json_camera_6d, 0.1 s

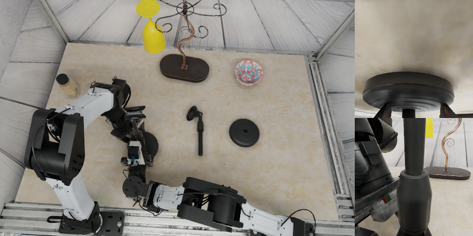R -129 73 782, 1 -92 40, 100 2 1, 16. L -147 75 839, 36 61 71, 54 -75 37, 52. Camera 829, 1 -42 -91
{"right": {"position": [-0.129, 0.073, 0.782], "rotation": [0.020, -0.396, -0.918, 1.000, 0.019, 0.014], "gripper": 0.016}, "left": {"position": [-0.147, 0.075, 0.839], "rotation": [-0.761, -0.251, 0.598, 0.540, -0.755, 0.371], "gripper": 0.052}}

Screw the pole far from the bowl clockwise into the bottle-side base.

{"right": {"position": [-0.124, 0.079, 0.792], "rotation": [-0.028, -0.410, -0.911, 0.999, 0.027, -0.043], "gripper": 0.000}, "left": {"position": [-0.163, 0.088, 0.861], "rotation": [-0.789, -0.291, 0.541, 0.549, -0.728, 0.410], "gripper": 0.052}}
